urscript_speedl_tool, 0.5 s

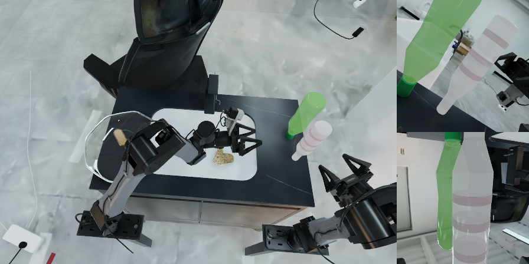R 450 704 286, -39 21 90, -92 2 -40, 91. L 215 734 398, 99 -8 6, 0 -57 -82, 91. Camera 864, 2 87 49, 100 -2 0

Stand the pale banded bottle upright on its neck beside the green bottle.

speedl(in_tool([0.001, 0.000, 0.000, 0.00, 0.00, 0.00]), a=5) # right
rq_move(0) # right
speedl(in_tool([0.000, 0.000, 0.000, 0.00, 0.00, 0.00]), a=5) # left
rq_move(1) # left
